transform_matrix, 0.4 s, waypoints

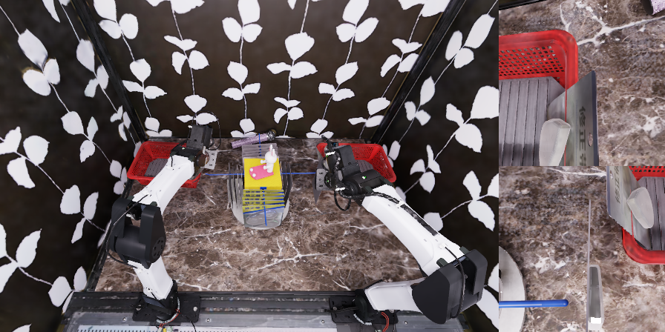R 357 -199 220, 67 1 -74, 0 -100 -1, 2. L 472 227 185, 67 9 -74, -8 -98 -19, 19. Camera -129 55 874, 63 0 -78, 1 -100 1
right matrix: 0.743 0.003 0.669 0.357 -0.002 -1.000 0.007 -0.199 0.669 -0.006 -0.743 0.220; gripper: 0.002
left matrix: 0.736 -0.083 0.672 0.472 -0.189 -0.978 0.086 0.227 0.650 -0.190 -0.736 0.185; gripper: 0.019

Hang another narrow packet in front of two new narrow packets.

right matrix: 0.753 0.023 0.657 0.356 0.016 -1.000 0.017 -0.191 0.657 -0.002 -0.753 0.213; gripper: 0.000
left matrix: 0.733 -0.078 0.675 0.469 -0.186 -0.979 0.088 0.228 0.654 -0.190 -0.732 0.170; gripper: 0.020
